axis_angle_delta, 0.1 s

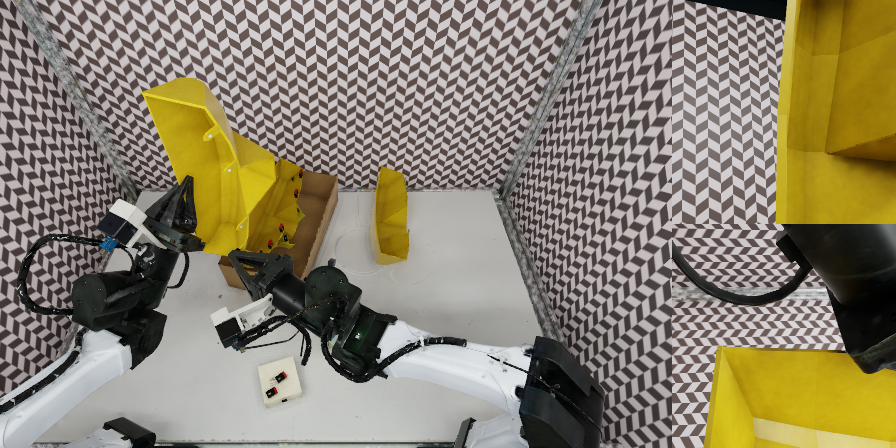R 240 101 354, 55 83 8, -5 -6 100, 14. L 296 165 469, 65 -39 65, -45 -89 -9, 3. Camera -117 -60 870, 64 1 -77, 0 -100 0

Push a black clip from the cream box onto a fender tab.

right position: -0.6 0.4 -0.1; rotation: -0.23 0.00 0.97 1.9; gripper: 2.8
left position: 0.0 0.0 0.0; gripper: 0.0
